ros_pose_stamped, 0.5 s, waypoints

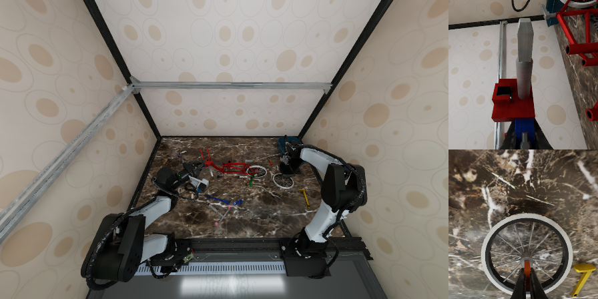R 345 -312 68, -1 0 -100, 1 -100 0, 6. L 330 158 236, 65 -76 3, 10 5 -99, 13. Camera -55 63 793, 65 -1 -76, -1 -100 1
right_pose: {position: {x: 0.3447, y: -0.3122, z: 0.0678}, orientation: {x: -1.000, y: -0.005, z: 0.007, w: 0.002}}
right_gripper: {position: 0.0057}
left_pose: {position: {x: 0.3304, y: 0.1577, z: 0.2356}, orientation: {x: -0.205, y: 0.667, z: -0.659, w: 0.282}}
left_gripper: {position: 0.0129}

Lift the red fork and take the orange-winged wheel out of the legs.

right_pose: {position: {x: 0.3478, y: -0.3120, z: 0.0584}, orientation: {x: -1.000, y: -0.005, z: 0.002, w: 0.002}}
right_gripper: {position: 0.0000}
left_pose: {position: {x: 0.3304, y: 0.1577, z: 0.2356}, orientation: {x: -0.205, y: 0.667, z: -0.658, w: 0.283}}
left_gripper: {position: 0.0000}
